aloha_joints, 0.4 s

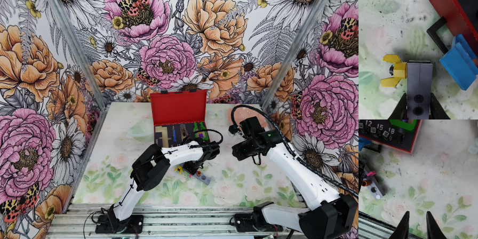R joints 18 71 66 -65 -2 -7, 252 -222 186, 32 13 -94, 41 -91 1, 24. L joints -57 126 98 -68 -13 -114, 248 -8 40, 15 21 -97, 83 -56 0, 30. Camera -137 54 881, 65 -1 -76, -1 -100 1
[-0.993, 2.203, 1.712, -1.182, -0.228, -1.993, 0.33, 0.306, 1.243, 1.153, -1.129, -0.031, -0.119, 0.26]

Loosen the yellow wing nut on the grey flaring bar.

[-1.007, 2.150, 1.740, -1.247, -0.237, -1.861, 0.00, 0.306, 1.243, 1.153, -1.129, -0.031, -0.119, 0.26]
